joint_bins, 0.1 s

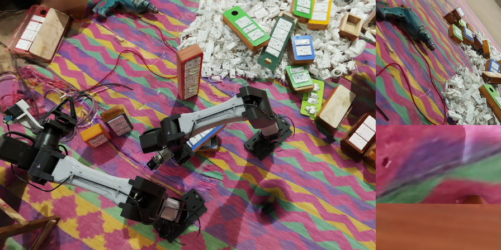R joints 62 113 92 -70 0 -28, 171 94 84, -1 -2 -100, 100 0 -1, 81. L joints 30 100 99 -44 71 -1, 430 294 342, 67 -71 -23, -41 -61 68, 93. Camera -26 212 1073, 24 -20 -95, -65 -76 0

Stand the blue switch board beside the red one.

128 122 129 133 132 132 106 128 128 128 128 128 128 255
